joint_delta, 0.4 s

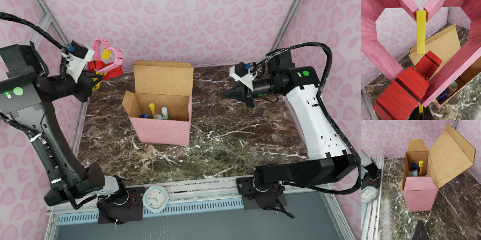R joints 4 74 88 -73 -57 -55, 244 -143 342, 21 86 -46, 97 -24 0, 0. L joints 20 79 122 -89 49 48, 270 265 447, 68 -55 -49, -68 -72 -13, 3. Camera -164 39 869, 52 -2 -85, -8 -100 -3

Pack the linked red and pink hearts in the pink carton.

L444541482497624701497
